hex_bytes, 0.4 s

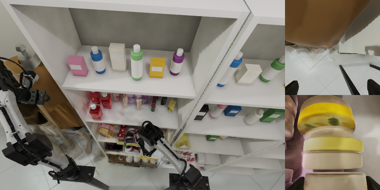R 86 1279 416, 14 81 57, 99 -11 -8, 81. L -493 653 426, 6 88 47, 100 -2 -9, 94. Camera 1315, 2 82 57, 100 -2 0

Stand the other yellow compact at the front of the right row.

84F7EC65081781981B2AB800800800800800800000
